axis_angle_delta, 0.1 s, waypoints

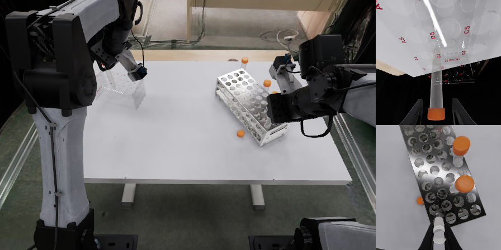R 305 -202 127, 48 12 -87, 18 -98 -3, 15. L 502 265 118, 24 47 -85, -88 47 1, 39. Camera -56 16 567, 59 0 -81, 0 -100 1

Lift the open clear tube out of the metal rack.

right position: -0.1 0.0 0.0; rotation: 0.19 0.89 -0.41 0.4; gripper: 0.9
left position: 0.3 0.1 0.4; rotation: 0.35 -0.92 0.17 1.6; gripper: 4.0
